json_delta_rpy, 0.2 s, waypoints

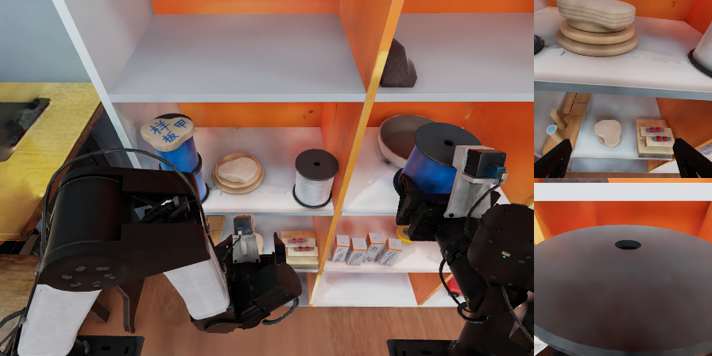R 217 -253 496, 99 0 -13, 0 -100 -1, 75. L 241 30 272, 94 -2 -35, 1 -100 8, 94. Camera -93 -10 862, 65 2 -76, 1 -100 -1

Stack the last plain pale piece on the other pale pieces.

{"right": {"position": {"x": 0.0, "y": -0.1, "z": -0.3}, "grip": 0.36}, "left": {"position": {"x": 2.3, "y": 7.8, "z": 69.7}, "rotation": {"roll": 3.5, "pitch": -0.1, "yaw": 2.5}, "grip": 1.00}}
